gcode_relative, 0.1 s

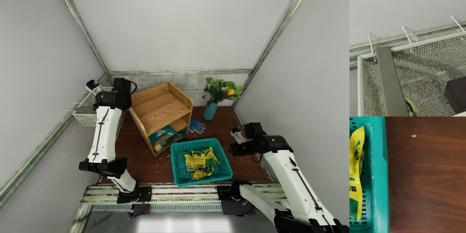R 193 -301 194, 26 3 -97, 12 -99 0, 60. L 347 437 437, 28 91 -30, 95 -31 -5, 62. Camera -40 57 789, 65 0 -76, -1 -100 -1

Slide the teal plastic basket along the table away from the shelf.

T1 G91 G1 X0.0 Y0.0 Z0.0 A0.0 B0.0 C0.0 S59.7
T2 G91 G1 X0.4 Y-0.2 Z-0.4 A-0.1 B0.1 C0.0 S63.0
